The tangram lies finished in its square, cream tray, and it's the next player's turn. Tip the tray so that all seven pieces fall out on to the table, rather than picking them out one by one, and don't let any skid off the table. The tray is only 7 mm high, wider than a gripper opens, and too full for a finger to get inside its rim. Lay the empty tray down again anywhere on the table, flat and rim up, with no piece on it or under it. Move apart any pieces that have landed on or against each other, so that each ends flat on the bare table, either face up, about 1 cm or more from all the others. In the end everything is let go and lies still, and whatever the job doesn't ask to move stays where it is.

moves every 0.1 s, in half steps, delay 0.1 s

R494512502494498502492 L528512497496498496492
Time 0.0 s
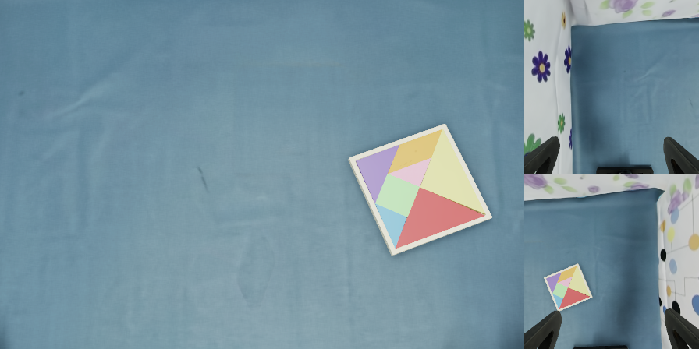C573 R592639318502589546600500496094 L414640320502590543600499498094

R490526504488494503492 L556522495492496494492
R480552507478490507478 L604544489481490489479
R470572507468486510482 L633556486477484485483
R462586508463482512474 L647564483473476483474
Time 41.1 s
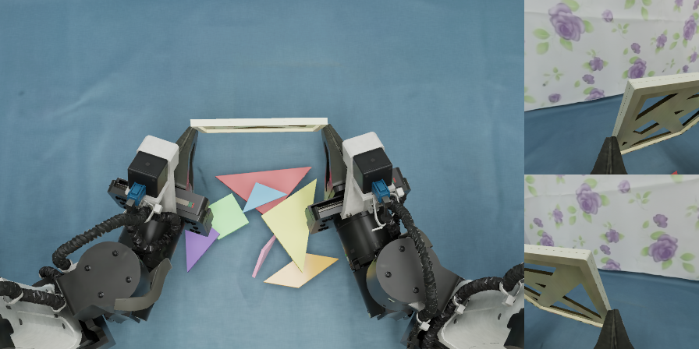C573 R520676317469501595595502531000 L485675317534500594594497466000

R482508495498490496500 L514518495496508508500
R482508495498490496500 L514516495496508508500
R482508495498490496500 L514516495496508508500
R482508495498490496500 L514516495496508508500
R482508495498490496500 L514516495496508508500
R482508495498490496500 L514516495496508508500
R482508495498490496500 L514516495496508508500
R476506493496488496500 L520514491494510508500
R469504489492484496500 L525514489490514506500
R471520489482484493500 L525528489481514511500
R473526487472484491500 L523538487471514513500
R473518489470484497500 L523532489468514510500
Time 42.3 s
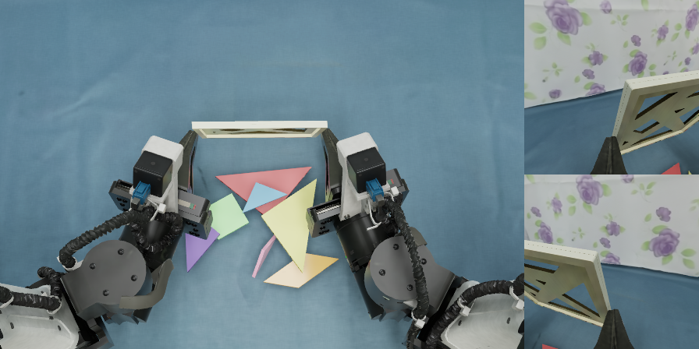C573 R520679317468507595595499532000 L485678317534506594594500466000

R474512493470488499500 L526522493468514506500
R474502499472490503500 L526510497470512499500
R476494503472492507500 L528498501470510495500
R476486507472492509500 L528488505471510489500
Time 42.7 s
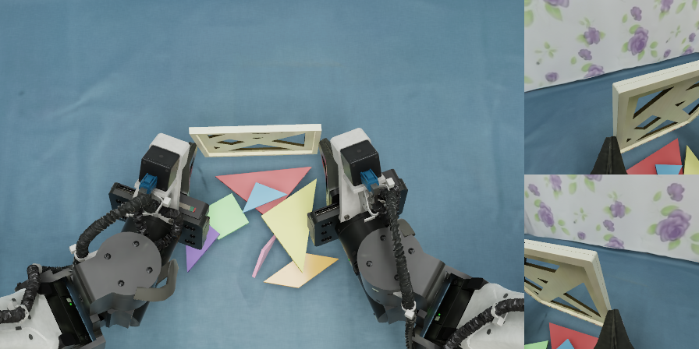C573 R520683315466521592594499535000 L484683315535522591593502464000

R476480509473494511500 L530480509471508487500
R477476511471494513500 L531474511469508483500
R479474513469496516500 L531470511469508481500
R479472515467496518500 L531466513467508480500
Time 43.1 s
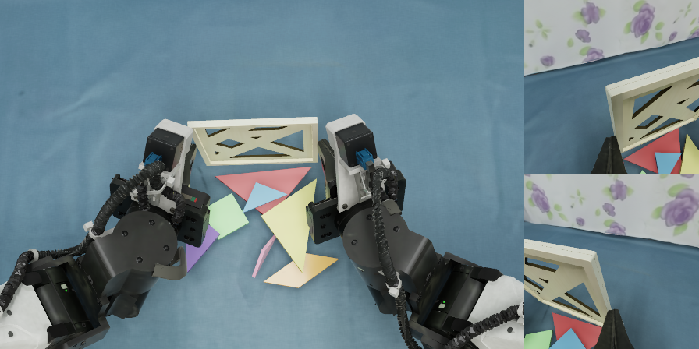C573 R520684316467535588594502535000 L484686316533536587594499465000

R479470517465496518500 L531464515465506480500
R479468521463498520500 L533460520463506478500
R479466525461498520500 L533456524463504476500
R477464529461498520500 L534454530461504474500
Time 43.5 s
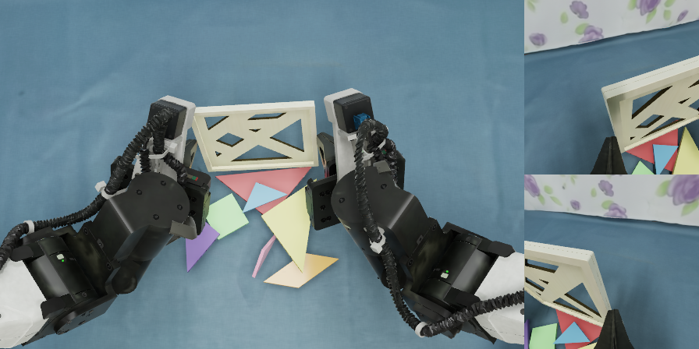C573 R520685318467549581594508533000 L484687318532551580594495466000

R478468533459498520500 L534454534461504474500
R478474537459500518500 L534462538461504478500
R478482539459500518500 L536472536459504480500
R478484541461500516500 L536476538461504480500
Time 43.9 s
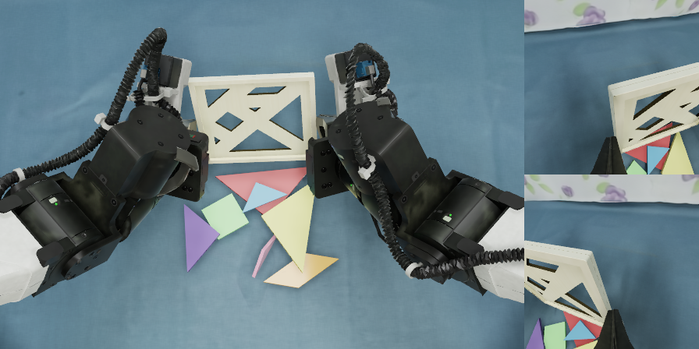C573 R520684323467566567594518529000 L484686323532568566594484471000

R478482543463500518500 L536474540463504480500
R476480543465500516500 L534474542467502480500
R476480545467500516500 L536472542467502480500
R476484545467500516500 L536476542469502479500
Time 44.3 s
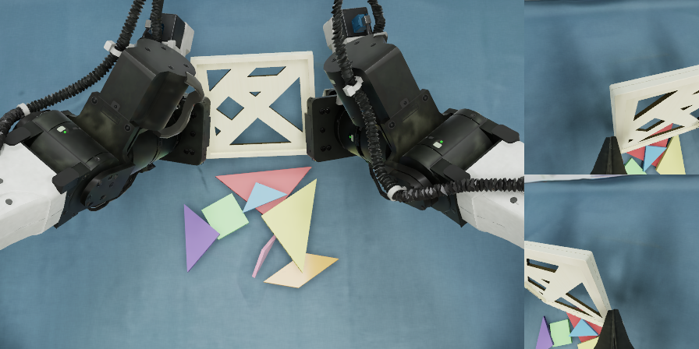C573 R520686328468580551594524523000 L484688328531581550595478477000

R478488545469502518500 L536480542469504479500
R478494543469502516500 L536486540469504479500
R478498543469502516500 L536490538469504479500
R478500541471502515500 L536494536471504481500
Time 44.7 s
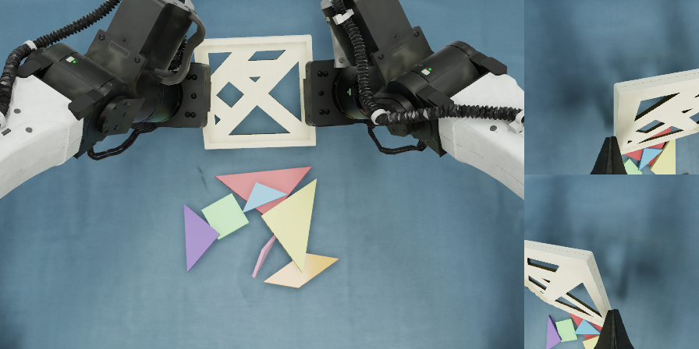C573 R520688333468588535595528516000 L484690334530589534595474484000

R480504539471500515500 L538496534471504481500
R480504537471500513500 L538498530471504481500
R480506535471500513500 L535498528471504481500
R478508533473500513500 L535500524469506481500
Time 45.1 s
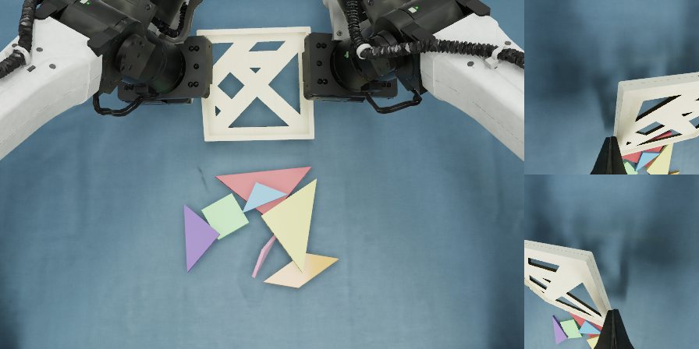C573 R520692337467593518595532508000 L484695338530594519595471492000

R479510529473498513500 L535502518469506483500
R481512525473498511500 L535504514469506483500
R481514521471498511500 L534506508467506482500
R481516517471498511500 L534506504467508482500
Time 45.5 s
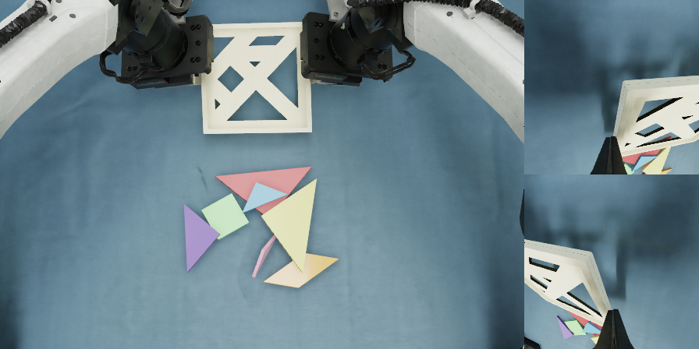C573 R520696341467594504594533501000 L484699342529596504596471498000

R481518515469498512500 L534508502467506482500
R481520513471498511500 L536508500467506482500
R481522513473498513500 L536508500469506481500
R481528511479500513500 L538514500475506479500
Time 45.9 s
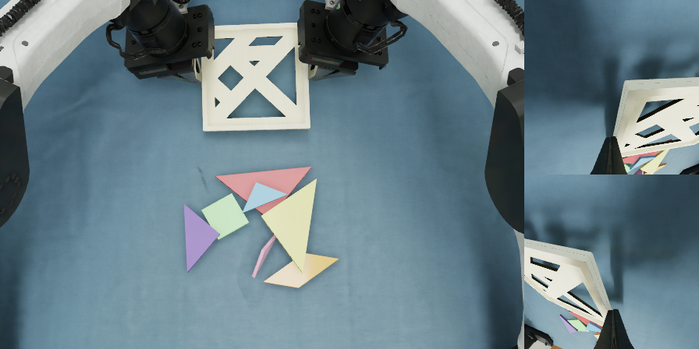C573 R519700344467594489594532495000 L484704345529595490596471504000

R479534511483498513500 L540518498481504479500
R482538507483500511500 L534522494481502481500
R486538507482500509500 L528522497479502483500
R492534510486502509500 L526518501483502485500
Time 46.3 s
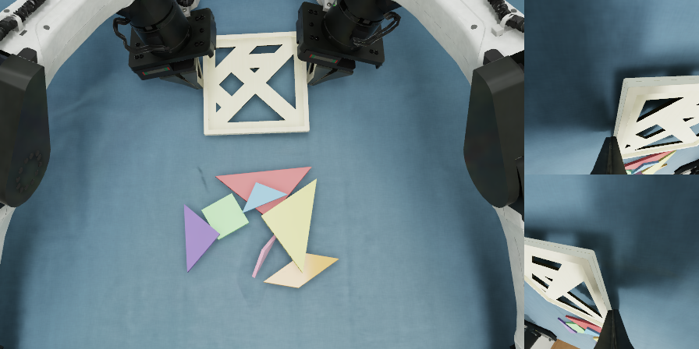C573 R520707344467592480595532492000 L484710345529594481596472506000

R492530510490502506500 L522520503485500487500
R493516512496502506500 L518510503491500488500
R493504514498502506500 L516508505496500490500
R493502512500500506500 L516508505498500490500
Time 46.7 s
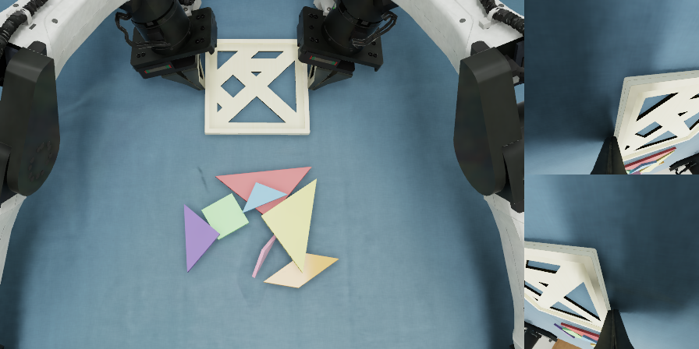C573 R520711345468592476595531490000 L485711346530592476595471508000

R493502512500500506500 L516508505498502490500
R493502512500502506500 L518508505498502490500
R493502512500502506500 L518510505498502490500
R493502512500502506500 L516508505498500490500
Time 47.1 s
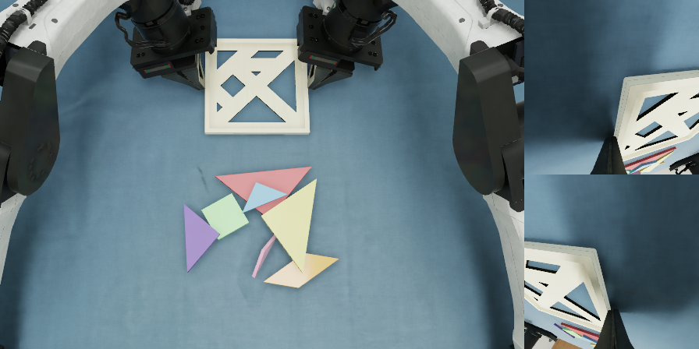C573 R520711345468592476595531490000 L485711346530592476595471508000

R492502510500502506500 L518508503498500490500
R492502510500502506500 L518508503498500490500
R492502510500502506500 L518508503498500490500
R492502510500502506500 L516508503498500490500
R492502510500502506500 L516508503498500490500
R492502510500502506500 L516510503498500490500
R492502510500502506500 L518508503498500490500
R492502510500502506500 L518508503498500490500
R500504508 L508510502496500492500
R510506506498502502500 L500512500496500496500
R522502507 L486506501496500496500
R536496506 L474502501496500496500
R548480506510502502500 L462484500508500496500
R560466503522504499500 L450470500520498497500
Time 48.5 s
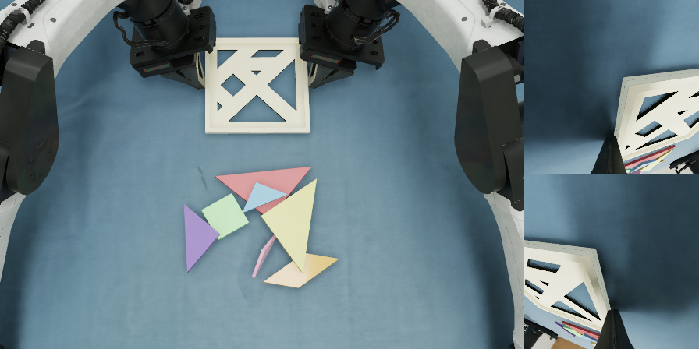C573 R520710345466591476594532490000 L485711346531592476595470507000

R566420505550504494500 L440426501546498502500
R573382514572504489500 L435386517570496507500
R551398483561512477500 L416364508567498521523
R528438449540520466500 L396370499554500539523
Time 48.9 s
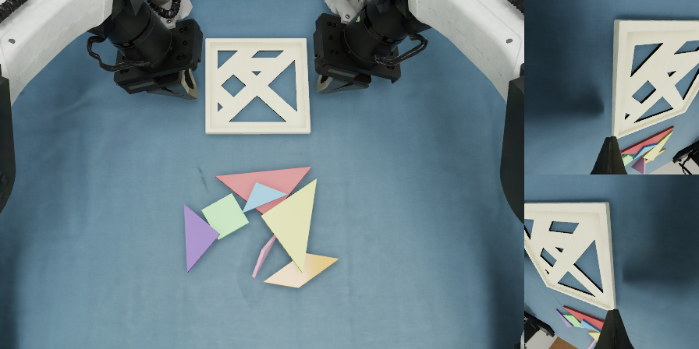C573 R522700340459591491591541498000 L482702340539591488592461501003

R508492408514530455500 L368430464535500556539
R508526385498538450500 L338490422515500567524
R520526385493546448500 L327528400505498572513
R527510397499550448500 L331526408505498570500
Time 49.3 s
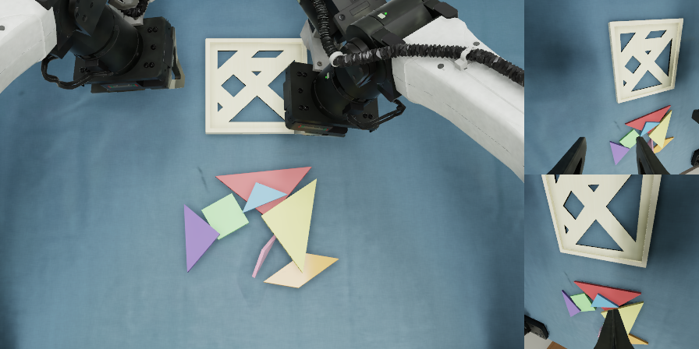C573 R513696321467594497594533500000 L473688333531595505595470490045

R525502401504552450500 L355514439509496560500
R527504395503554448500 L374508458511496552500
R533518392501554446500 L399504479508494544500
R541528394501554442500 L413504490506492538500
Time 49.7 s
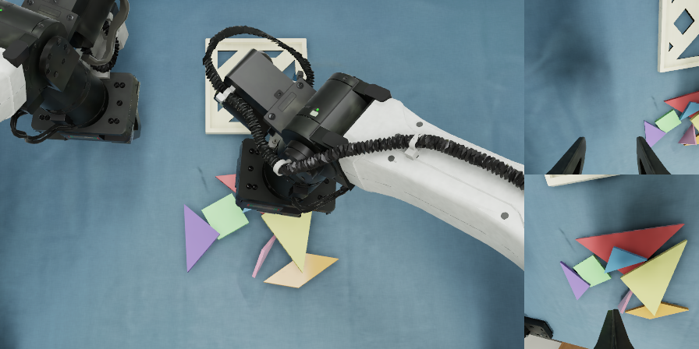C573 R503696298477597495597522489000 L461690322516599506598485487046

R559544443506548450500 L426500500506492534500
R576562492510540455500 L428500499504492532500
R586566530512534459500 L430500499503492530500
R576562548516526465500 L430500497503490530500
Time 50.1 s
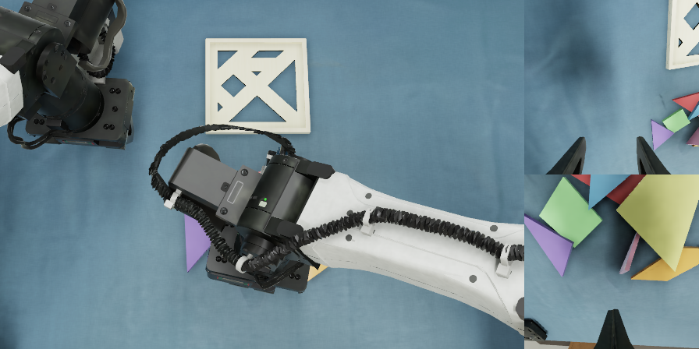C573 R500701281487599491597510477000 L460691322513599507598488486046

R563542553519522471500 L438498497503492528500
R561528553519518473500 L444498499503492524500
R563522551519518473500 L456498504505494520500
R564520549517516473500 L468500504503496516500
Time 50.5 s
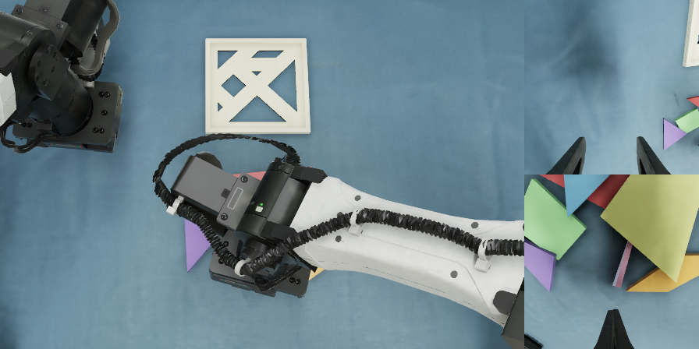C573 R501705282488599491596509474000 L455690321507600507599494488046

R566520549517516471500 L480502503503498512500
R568520549517516471500 L490500504502500506500
R562518541517514471500 L496500504
R553514527515508475500
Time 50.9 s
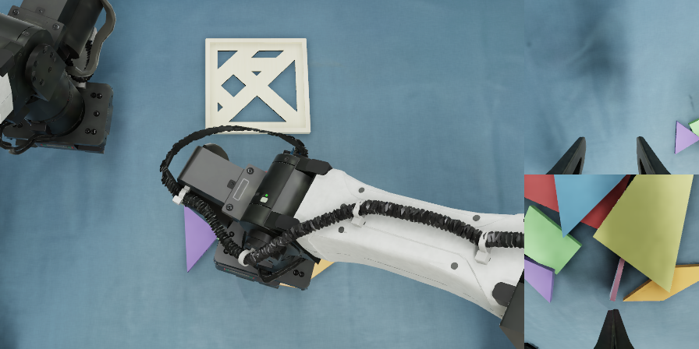C573 R503706285490599493595507470000 L452690321501600508599500489046

R539508518511502479500
R529502515509500486500
R519500511508500490500
R510498508506500494500
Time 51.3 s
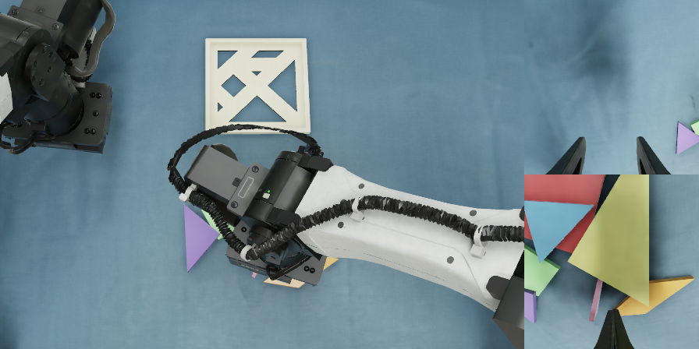C573 R508707287498600497595501468000 L452690321500600508599501489046

R504498504
hold
hold
R496498500
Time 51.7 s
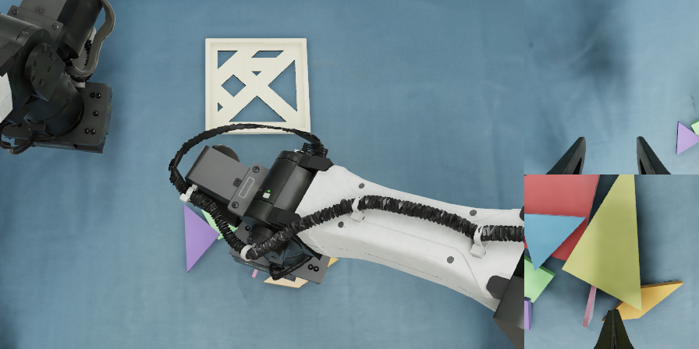C573 R509707288501600499595499468000 L452690321500600508599501489046

R496498500
R496498500
R496498500
R496498500
R496498500
R496498500
R496498500
R486498503
R478498507
R467498512
R459496514
R457490512
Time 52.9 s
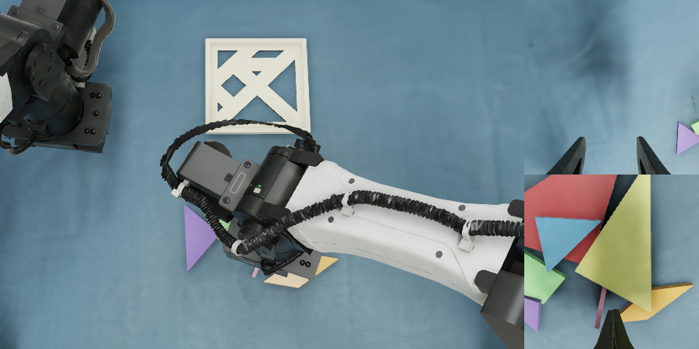C573 R506708290500600500595499468000 L452690321500600508599501489046

R459484512
R442470509498500500540
R424456506498500498540
R408460500498500498540
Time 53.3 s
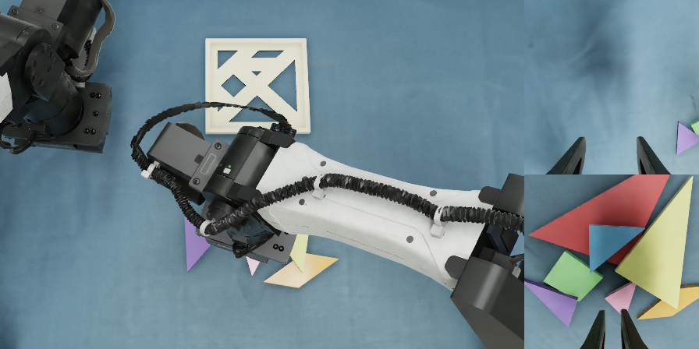C573 R498704294499600501594501467026 L452690321500600508599501489046

R408472492496498496516
R449512484494498492509
R485546481494500490500
R511554479494500490500
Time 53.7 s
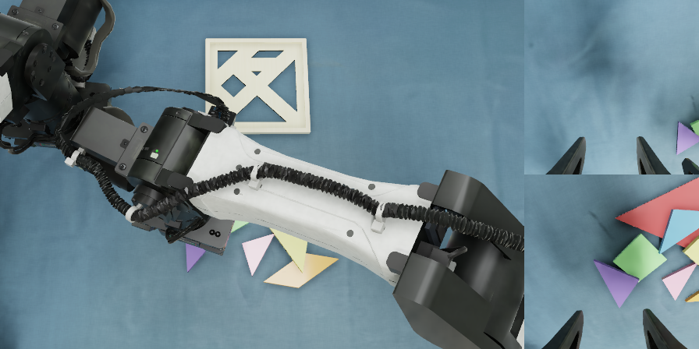C573 R483701296497600501595503468054 L452690321500600508599501489046

R509552482496500494500
R497538488
R488526493
R484516495
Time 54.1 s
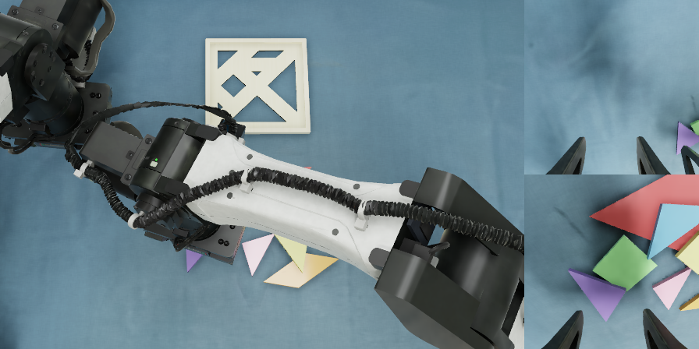C573 R487706294503600499594497467054 L452690321500600508599501489046

R484514495
R486514495
R488514493
R492510492
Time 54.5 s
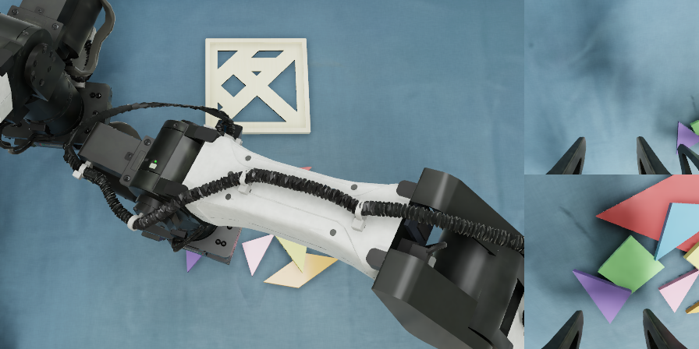C573 R485706295501600499594499467054 L452690321500600508599501489046

R496506496
hold
hold
hold
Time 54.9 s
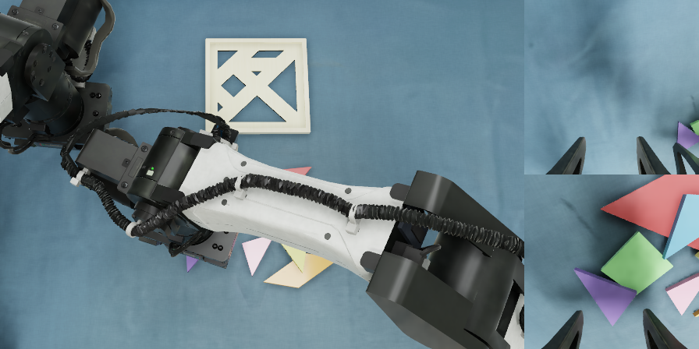C573 R484708294500600500595500467054 L452690321500600508599501489046

hold
R500510498
R498520494
R498524494
R498522496
R494512498
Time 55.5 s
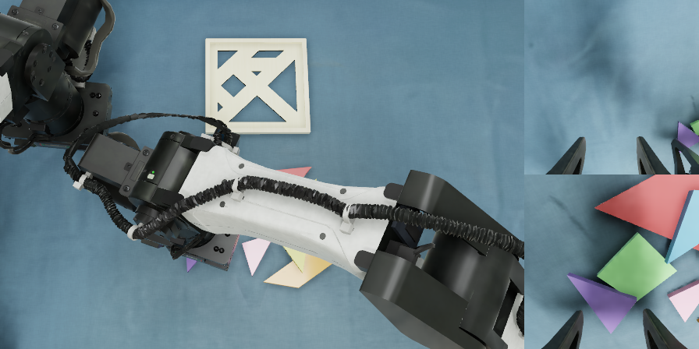C573 R485711293501600499594498467054 L452690321500600508599501489046

R494504498
R494500498
R496500498
R496500498
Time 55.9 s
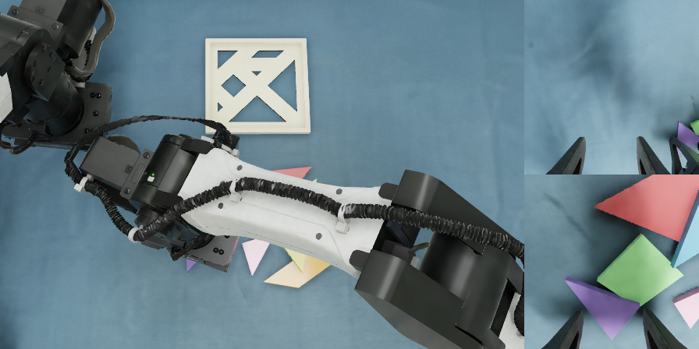C573 R485712294501600499594499467054 L452690321500600508599501489046

R498500498
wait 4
R500504500500500500488 L470500501
R500508500500500500488 L440500501
R500510500500500500473 L446500501
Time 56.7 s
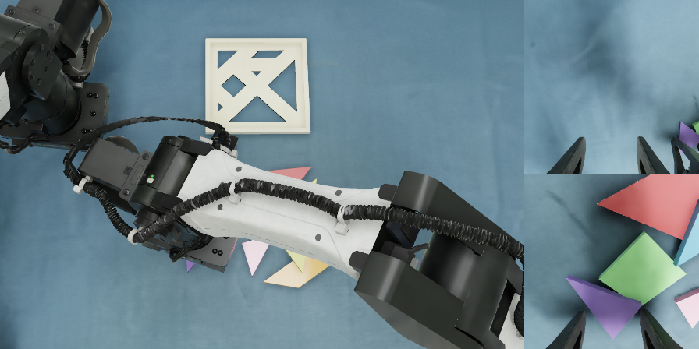C573 R484712293501600500594499467050 L451691321500600508599501489046

R500510498500500500479 L474494501
R502470498500500500487 L502494500504506498500
R502432500500500500488 L508496500502506498500
R477444489500500500488 L510496500
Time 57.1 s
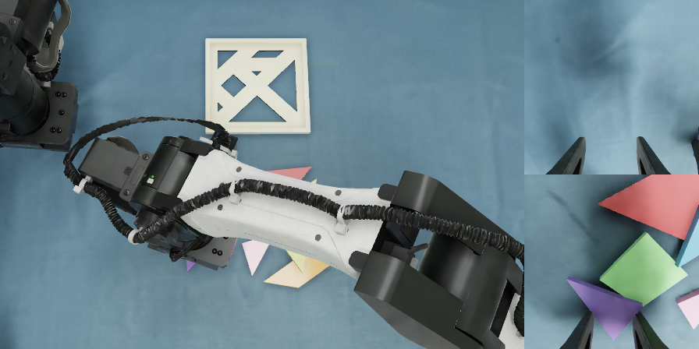C573 R484712293500600500594499467035 L442691321499600507600502491046

R455462478 L510494502
R465494476 L508494502
R491528478496500492490 L508494502
R514532491496502490490 L508496502
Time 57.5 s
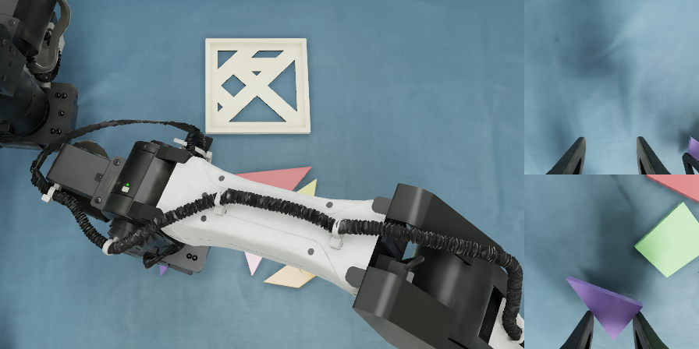C573 R476708291497600501595503469035 L443691321499600507600501490046

R512522501498502494490 L506498502
R510510504500502496518 L504498502
R504508508500502498518
R504460508500502500513
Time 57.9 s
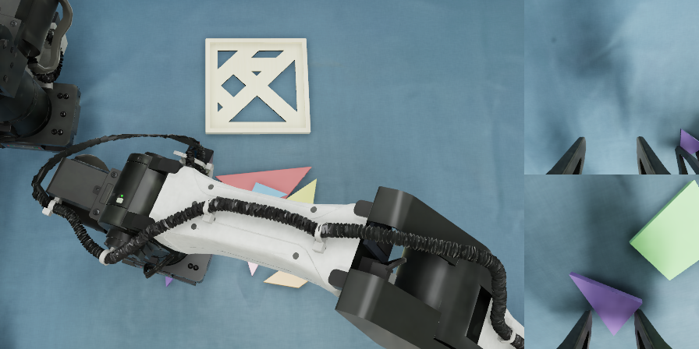C573 R478711289500600499595500469038 L443691321500600508599501490046

R504416508
R549410522500482500513
R598418533500460500513
R648438541500442496520
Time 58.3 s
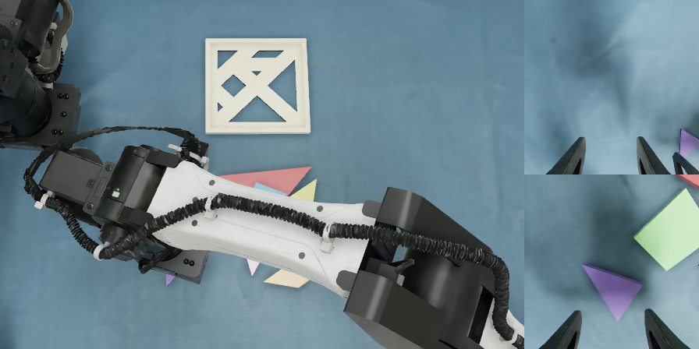C573 R479707290500600499596500472060 L443691321500600508599501490046

R659440552500432500513
R641454555502424508507
R625470554505418512500
R576500538507436514500
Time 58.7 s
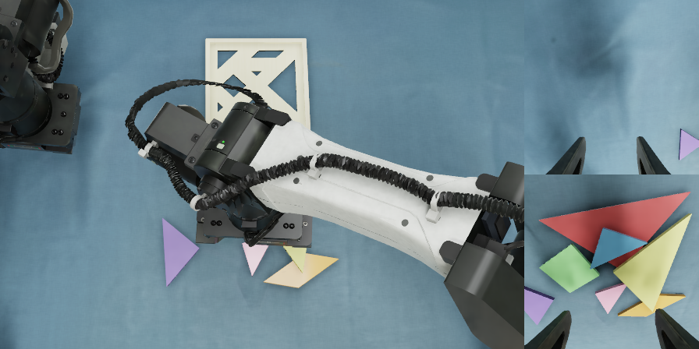C573 R505703295506600495600494498076 L443691321500600508599501489046

R529522529509456514500
R493524522511472513500
R483516519511482512500
R485504519508488510500
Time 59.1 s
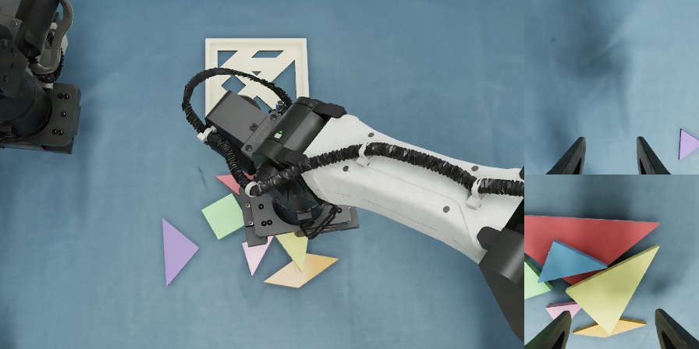C573 R514708298504600496599497516076 L443691321500600508599501489046

R489498515506490508500
R494496510504492504500
R498496508504494504500
R498496506502494502500
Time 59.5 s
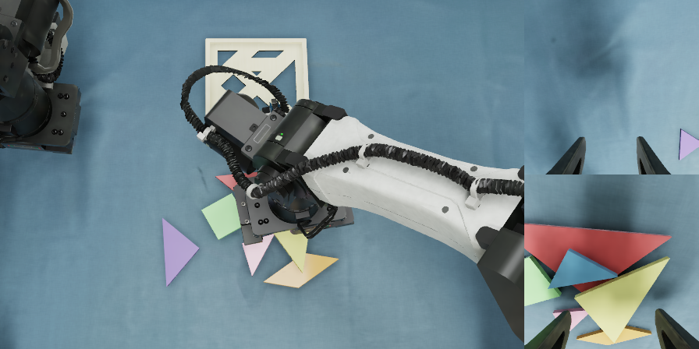C573 R512708299501600498598499518076 L443691321500600508599501489046

R500496506502494502500
R498494506
R498494506
R498494506
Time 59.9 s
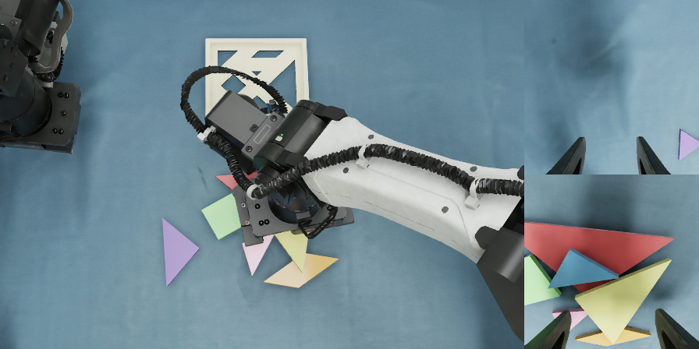C573 R512708299501600498598499521076 L443690321500600508599501489046

R498494506
R498494504
R498494504
R498494502
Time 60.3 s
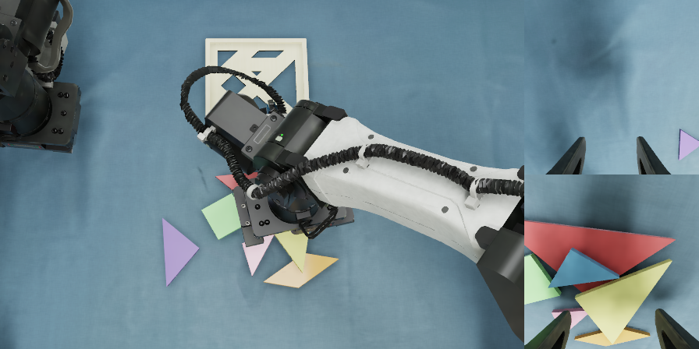C573 R512708299501600498598499522076 L443690321500600508599501489046

R498494502
R498506504
R500516506
R500520506
R504526504
R508524500
R510522498
